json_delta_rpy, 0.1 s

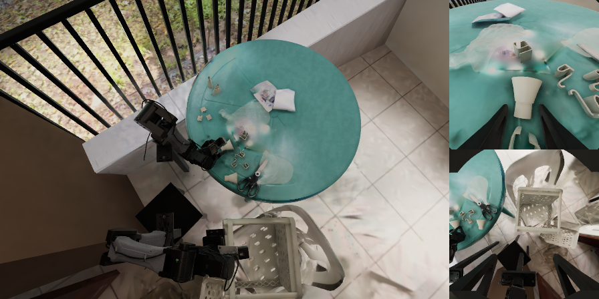R 274 -268 314, 44 3 -90, 3 -100 -2, 92. L 291 174 17, 75 36 -55, 43 -90 0, 51. Camera 279 -166 1180, 2 27 -96, 100 -7 0

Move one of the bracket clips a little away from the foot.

{"left": {"grip": 0.50}}
